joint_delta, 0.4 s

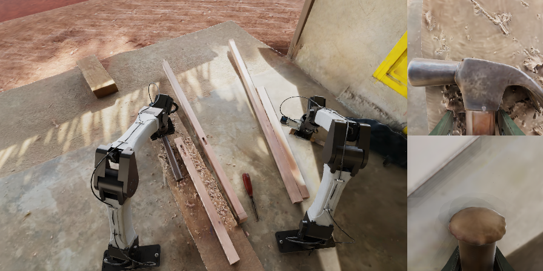R joints -18 124 87 -35 -1 -74, 453 -449 19, 29 -8 -95, 80 -53 29, 31. L joints -19 120 99 -50 -15 -33, 469 198 109, 39 14 -91, 30 -95 -2, 49. Camera -95 42 892, 56 -3 -83, -9 -100 -3

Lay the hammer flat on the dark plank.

R500500500500500500494 L498464600373505514501
